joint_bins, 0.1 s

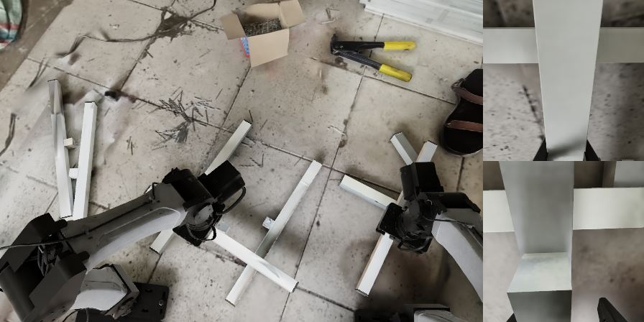R joints 7 77 40 -50 4 31, 204 -287 42, 5 -5 -100, -42 -91 3, 54. L joints -43 83 49 -55 0 -107, 167 144 61, 1 -1 -100, 89 -45 1, 24. Camera -21 38 921, 38 4 -92, 11 -99 0

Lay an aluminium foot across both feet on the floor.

128 128 129 127 128 128 146 128 128 128 128 128 128 0
